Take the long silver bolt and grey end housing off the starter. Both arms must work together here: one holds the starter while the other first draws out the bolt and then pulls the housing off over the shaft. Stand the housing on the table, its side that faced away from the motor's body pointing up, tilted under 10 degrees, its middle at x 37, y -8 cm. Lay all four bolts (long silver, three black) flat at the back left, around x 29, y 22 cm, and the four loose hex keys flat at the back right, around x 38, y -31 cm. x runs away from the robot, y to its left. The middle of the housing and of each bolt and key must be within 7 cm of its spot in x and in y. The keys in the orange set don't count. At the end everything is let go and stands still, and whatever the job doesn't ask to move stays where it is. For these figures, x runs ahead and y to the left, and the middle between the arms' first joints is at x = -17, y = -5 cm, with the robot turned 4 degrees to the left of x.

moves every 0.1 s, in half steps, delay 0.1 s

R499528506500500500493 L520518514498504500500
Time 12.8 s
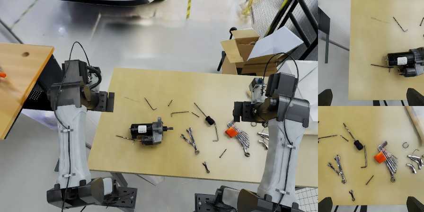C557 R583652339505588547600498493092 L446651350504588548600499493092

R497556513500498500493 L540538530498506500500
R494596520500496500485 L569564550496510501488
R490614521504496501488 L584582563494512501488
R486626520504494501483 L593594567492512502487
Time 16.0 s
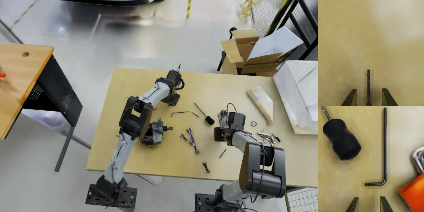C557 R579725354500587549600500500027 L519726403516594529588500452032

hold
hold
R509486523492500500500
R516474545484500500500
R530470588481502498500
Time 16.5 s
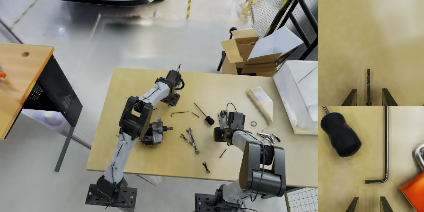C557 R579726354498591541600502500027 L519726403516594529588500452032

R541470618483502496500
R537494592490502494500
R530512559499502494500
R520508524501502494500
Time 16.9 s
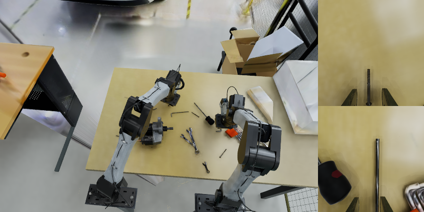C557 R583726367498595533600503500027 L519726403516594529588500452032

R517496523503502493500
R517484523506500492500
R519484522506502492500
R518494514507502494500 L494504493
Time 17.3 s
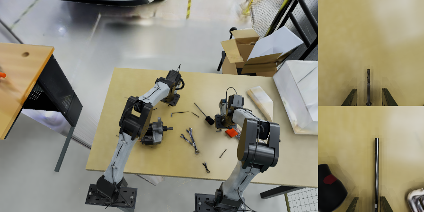C557 R583727368498595532600502500027 L519726403516594529588500452032

R516504507505502495500 L489508486502500500500
R510512498 L488516482
R505522487 L485514479
R505530478 L485512479
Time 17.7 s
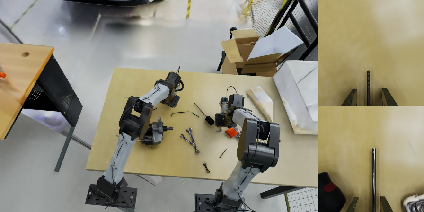C557 R584727370499593536600501500027 L518729403517594530588500452032

R504534472495500497500 L484520475
R505534476495500497500 L484526475
R505534478493500497500 L484534475495500503500
R503538477491500498500 L484540475493500504500
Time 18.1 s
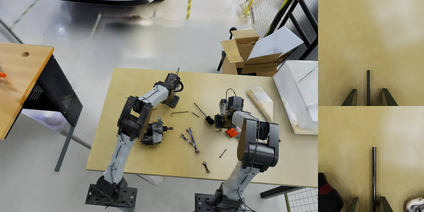C557 R584729370500592538600501500027 L518728403518593533588500452032

R502542475489500498500 L484548475491500504500
R502542471487500499500 L484548475491500504500
R503542469485500499500 L484548473489500507500
R503542469485500499500 L481548469487500507500
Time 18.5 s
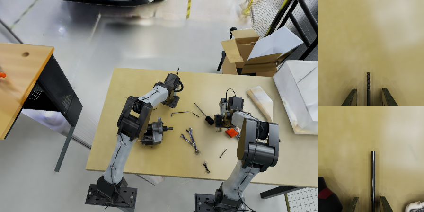C557 R584729371500592540600500500027 L519728403519592535588500452032

R501542469485500499500 L481548469487500507500
R501542469485500499473 L481548469487500507469
R501542469486500501473 L481548469487500507469
R500542465486500501493 L483548469487500505490
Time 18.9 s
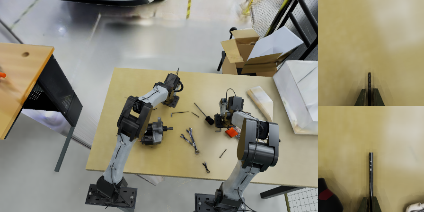C557 R584729372500591540600501500004 L518728403518592535588500453003

R501542467485500499500 L483548469487500505500
R500542465485500499500 L483548469487500505500
R502542465485500499500 L483548469487500505500
R503518479485500499496 L490520482487500505498
R504492491485500499496 L497494497487500505498
R506464499487500499496 L498464500491500504498
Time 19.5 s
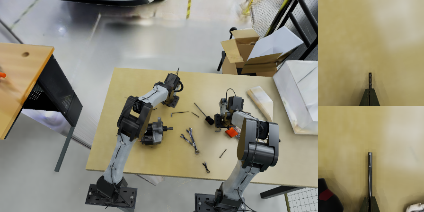C557 R583728371499593538600501500005 L518728402516594530588500452003

R507440505493500497496 L499442506
R514426534 L480426502
R518412562509500496496 L463422500505500497498
R521428581515500495496 L450436495505500497498
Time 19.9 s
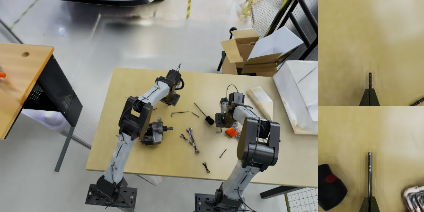C557 R584722371499595530600502499005 L517724401514596526588500452003

R517462576511500495496 L438444498509500494498
R512488544 L451458499507500494498
R509490523 L470470496
R508478517 L489474496
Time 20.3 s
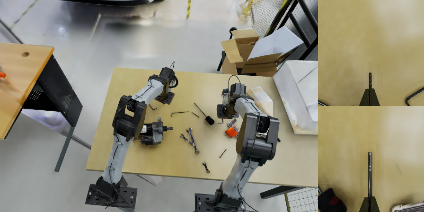C557 R586721378499595531600501499005 L510721401515595527588500453003

R508472519507500496496 L495472495
R508472519507500496496 L493472495
R508472517507500496496 L494472499505500497498
R505476513506500499496 L495476505
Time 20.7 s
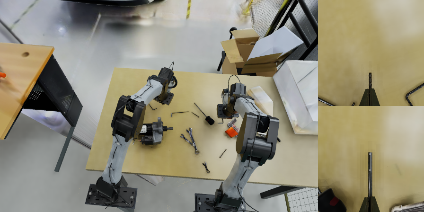C557 R586719379500594533600501499005 L510718400517594528587499451003

R504484507 L497488503
R501488506 L496500501
R501490504 L498504500
R500492500
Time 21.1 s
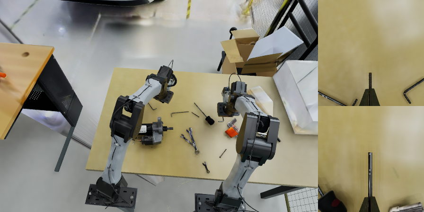C557 R586718380500594533600501499005 L509717400517594529587499452003

R500494500
R500494500
R500494500
R500494502
R500494500
R500494500
R500494502
R500494502
R500494502
R500494502
R500496502
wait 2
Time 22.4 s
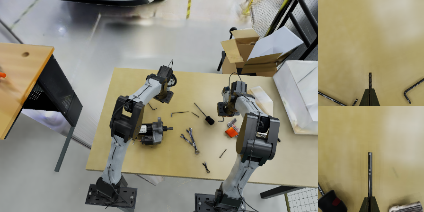C557 R586718380500594534600500500005 L509717400517594529588499452003

hold
R504500536500510500496 L468504495500480500498
R510500572500520500496 L436504488500460500498
R516520607500532500496 L386502477498430500498
R512562606491538504496 L355488475500410500498
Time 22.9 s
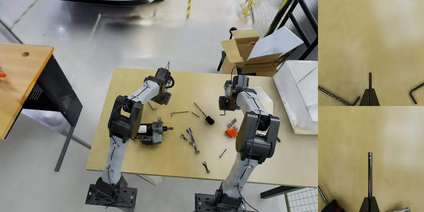C557 R589711392504592540600499493005 L502720398513595529594498465003

R501596569487532505496 L341480477504396501498
R500606537489524505496 L338482475504390501498
R498594509491516504496 L368492477504396501498
R497580505492510502496 L393498479504404501498
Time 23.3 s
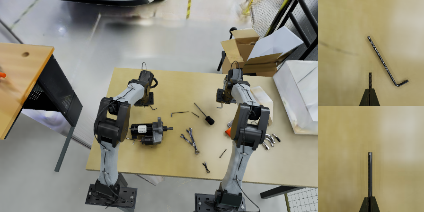C557 R590720401507593536598500482005 L476719394496595531599499516003

R493564497492506502496 L422508483505434503498
R492560494490504502496 L437514484503460503498
R490556490488504503496 L459526489503480503498
R490558490488504503496 L476536493503490503498
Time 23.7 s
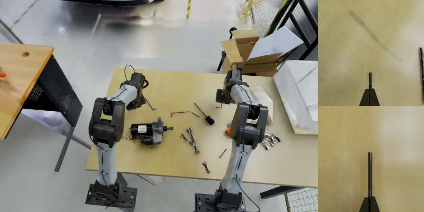C557 R591721403508592537598500481005 L466722392488595530591498542003

R490556490490504502496 L490538492501494504498
R490554490491504504496 L491544490499496504498
R491546490491502504514 L491536488497496505498
R495532489492502502509 L490532484493496506498
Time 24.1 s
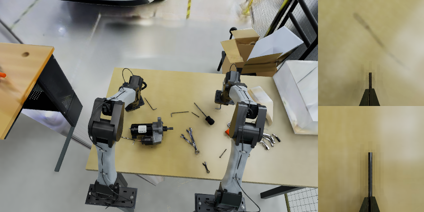C557 R590726402507594535598500479007 L466725393489594533590496543003

R496518493496500501505 L493528485493496506498
R497508495 L491526488493498506498
R499506494 L491526488493498506498
R499508494 L493526487493498506498
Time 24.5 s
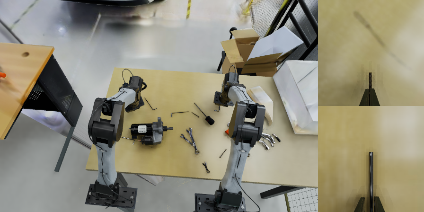C557 R589727402507594534598500479013 L466725393488594533590496543003

R501506494 L493524487495498505498
R499498496 L496516491497498505516
R500490498 L499506496498500502516
R500454500 L500494502500500500511
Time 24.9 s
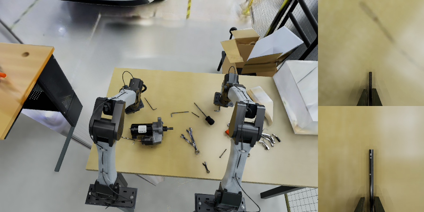C557 R589728401507594533598500479013 L465728391486594530590500544017

R500420500 L502488502
R479406507506478499500 L502452502
R459400518514456499500 L503416503
R431404512516436498500 L505416515508500498500
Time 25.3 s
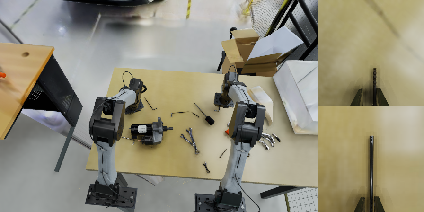C557 R587726397505597526599499484013 L464728388484596523590504544017

R412404508518426500500 L509422531518500496500
R402414500517408502506 L508436527516500496500
R400434486511394504506 L507446521514500497500
R392452477509382502507 L507450521514502497500
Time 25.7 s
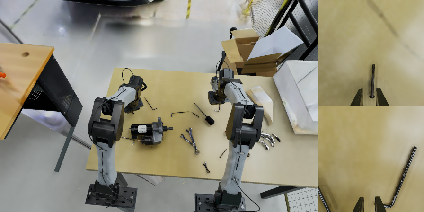C557 R574719397493596528597500524018 L464723389484596525590503544017

R384456477511376504500 L506456519512502497500
R373454482513370505505 L505470513508502498500
R370450486516368507500 L503488505
R376454497519368510500 L502502498
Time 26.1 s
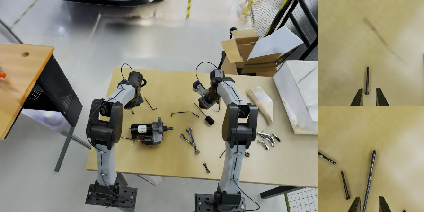C557 R556716391477596516566503575025 L465718392486594531590499545017

R381474492514370509500 L501504496
R402490492512380509505 L502504498
R417494496512390509505 L502504498
R426510500513422511500 L502504498
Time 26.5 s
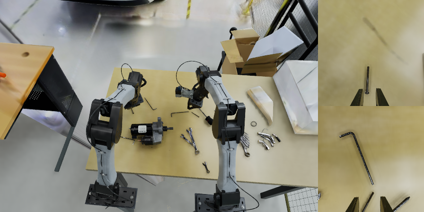C557 R540717388470595498511505599030 L465718392486594530590499545017

R426528500515452511500
R442542497509476510500 L500504498
R460554487500488508500
R481532488497494507500
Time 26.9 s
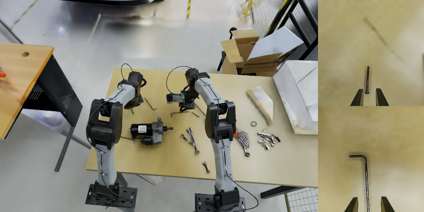C557 R530724388469595499492499600030 L465718392485594530590499544017

R492516492497496507500 L502504498
R493502495497496507500
R493498495499496506500
R493498495499496506500
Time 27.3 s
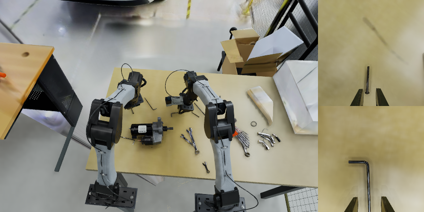C557 R530726388469595498492499600030 L465718392485594530590500544017

R493498495499496506500
R493496497499498506500
R496496499
hold
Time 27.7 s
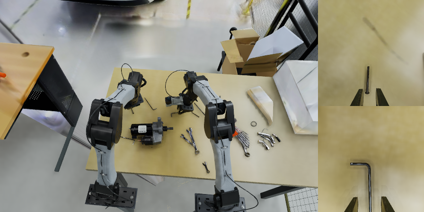C557 R529726387467594497491500600030 L465718392486594530590500544017

hold
hold
hold
hold
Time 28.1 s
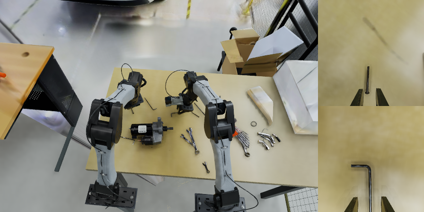C557 R529726387466594497490500600030 L465718392486594530590500544017

R503504495
R504508491500498500500
R504510489
R505506495
R505508495
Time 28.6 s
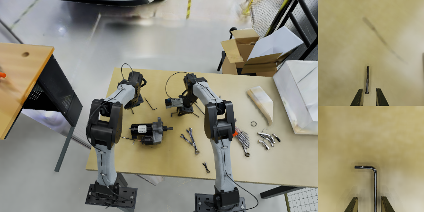C557 R529728386465594496490500599030 L465718392486594530590499544017

R508516490
R508522490
R508528490
R508536490
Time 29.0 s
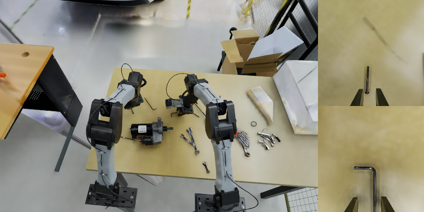C557 R529728386463593498490498599030 L465718392486594530590499544017

R510544491497500495500
R510542491496500493500
R512542489496500491500
R512542489493500489500
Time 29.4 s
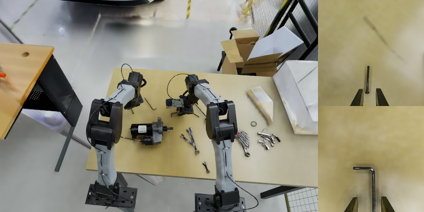C557 R529728386462592499490496599030 L465718392486594530590500544017

R512542489493500489500
R512542489493500489470
R512542489493500489470
R514540489495500489491
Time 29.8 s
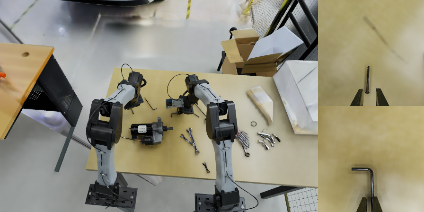C557 R529728386461592499490497599003 L465718392486594530590500544017

R514538489495500489500
R514538489495500489500
R514538489493500489500
R508512500493500489498
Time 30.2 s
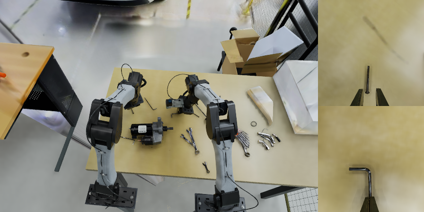C557 R529728386461592500490496599003 L465718392486594530590500544017

R500484510493500489498
R502458516497500488498
R503430522504500491498
R521418528509500494498
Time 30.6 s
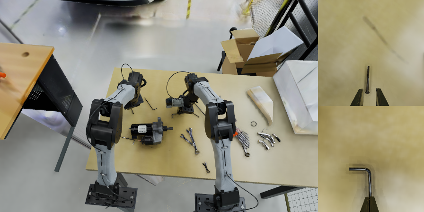C557 R530725385464593493490503599003 L465718392486594530590500544017

R538424532511500495498
R550456532510500498498
R562484531509500496498
R550498523505500497498
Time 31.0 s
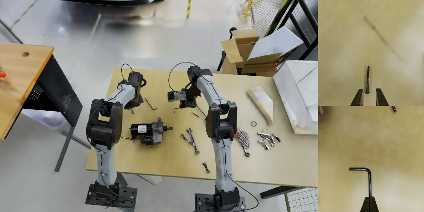C557 R534716388464593496490500599003 L465718392486594530590500544017

R528500514
R511494512505498497498
R505490513505498497498
R505490511505500497498
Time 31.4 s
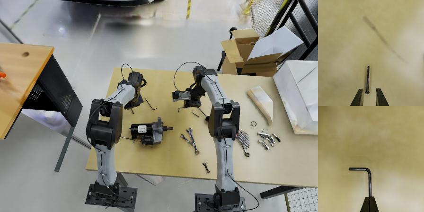C557 R537717388464593495489501599003 L465718392486594530590500544017

R505488513505500497498
R506492509
R504494507
hold
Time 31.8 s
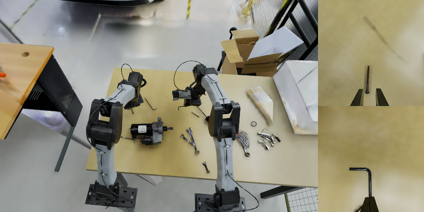C557 R537716390465594497489499599003 L465718392486594530590500544017

hold
hold
hold
hold
